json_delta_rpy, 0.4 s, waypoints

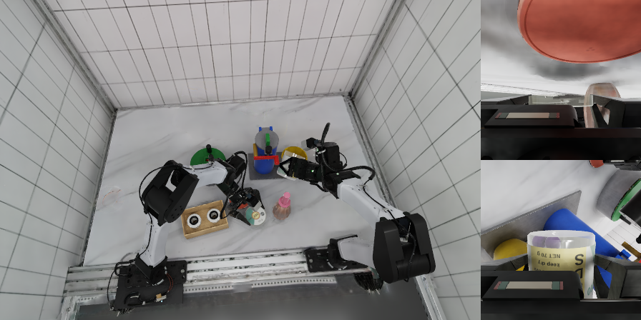R 310 -181 111, 54 55 -63, -5 77 63, 73. L 168 -42 36, -60 -61 -52, 71 -71 1, 76. Camera -121 13 933, 50 -2 -86, -7 -100 -2

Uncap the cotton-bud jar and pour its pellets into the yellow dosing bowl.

{"right": {"grip": 0.73}, "left": {"position": {"x": 2.4, "y": -1.9, "z": -11.7}, "rotation": {"roll": -0.8, "pitch": -0.7, "yaw": 0.5}, "grip": 0.74}}
